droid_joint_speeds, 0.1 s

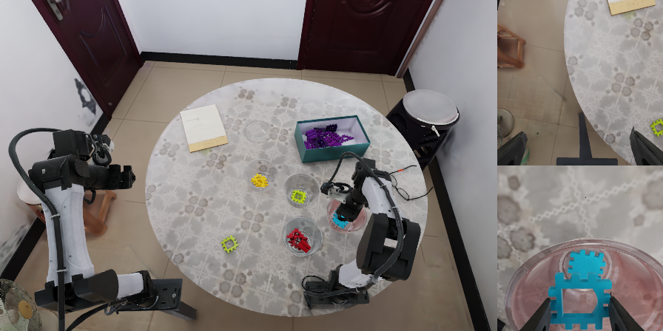R joints -16 88 60 -62 -4 -70, 250 -370 89, 4 7 -100, 81 -59 -1, 50. L joints 13 77 99 -85 7 10, 271 356 319, 47 -1 -88, 2 -100 3, 92. Camera -136 -34 980, 56 0 -83, -2 -100 -2

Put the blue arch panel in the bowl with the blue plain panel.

[-0.04, 0.08, -0.16, 0.22, 0.00, -0.04, 0.59, 0.00, 0.00, 0.00, 0.00, 0.00, 0.00, 0.00]
